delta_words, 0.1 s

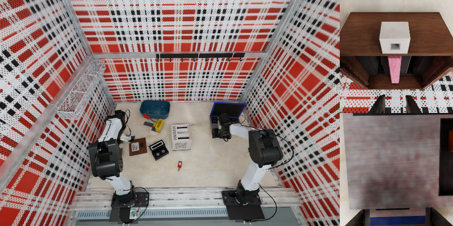R 352 878 536, 3 93 37, 100 -1 -7, 70. L -363 774 422, -50 86 -6, 14 1 -99, 24. Camera 896, 0 76 65, 100 0 0

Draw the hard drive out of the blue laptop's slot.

R left 3 down 3 near 26 tipnear 1 close 41 L right 0 tipaway 0 close 1
